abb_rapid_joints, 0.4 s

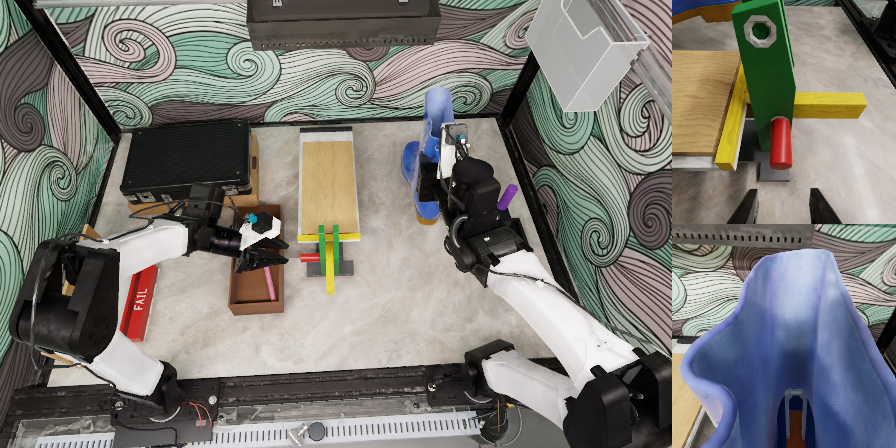R joints 17 61 42 5 16 2, 367 -236 279, 97 2 -23, 3 -100 3, 50. L joints -17 95 48 -19 59 61, 267 74 110, -3 -89 -45, -100 3 1, 31. Camera -124 -23 853, 52 -2 -85, -5 -100 -1
T_ROB_R: MoveAbsJ [17.0,60.9,41.9,5.0,15.6,1.8], vmax, fine, tool0;
T_ROB_R: g_MoveTo 50.4;
T_ROB_L: MoveAbsJ [-17.0,94.7,47.8,-19.0,59.3,61.3], vmax, fine, tool0;
T_ROB_L: g_MoveTo 31.4;

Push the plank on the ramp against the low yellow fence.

T_ROB_R: MoveAbsJ [32.6,68.5,60.4,-4.7,32.0,6.1], vmax, fine, tool0;
T_ROB_R: g_MoveTo 11.7;
T_ROB_L: g_MoveTo 30.2;
